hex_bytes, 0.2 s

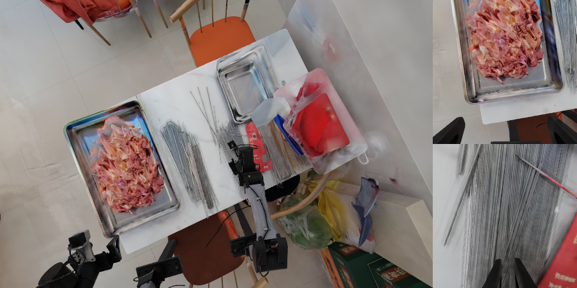R 103 984 -11, -13 94 32, 88 -4 48, 14. L -381 717 -294, -11 90 43, 96 -1 26, 92. Camera 1031, 0 100 5, 100 0 0

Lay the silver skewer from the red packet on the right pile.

81B89D7EE80B85A643D4F800800800800800800000
